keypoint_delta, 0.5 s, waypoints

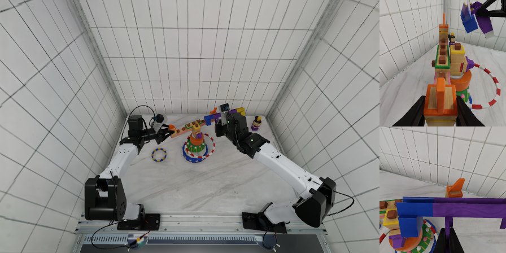R 149 566 517, -24 40 88, 96 -4 28, 4. L -95 616 502, 85 26 47, 47 3 -88, 31. Camera 893, 0 76 65, 100 0 0

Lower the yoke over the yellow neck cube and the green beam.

R448486487472414510462416511 L500501500485499527514501473
